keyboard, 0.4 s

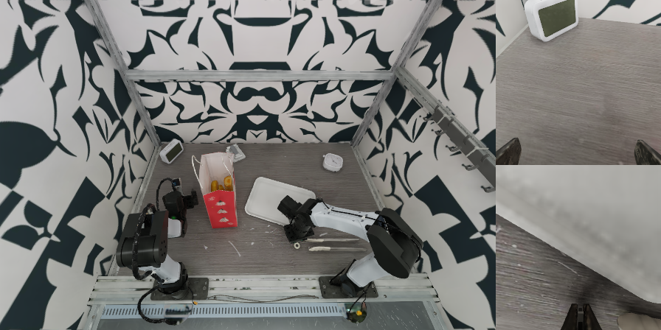R 201 861 307, -1 100 -1, 96 1 27, 6. L -292 822 501, -18 42 89, 98 0 20, 92. Camera 882, 1 78 63, 100 -1 0

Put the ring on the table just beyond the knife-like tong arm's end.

R> f1 x6
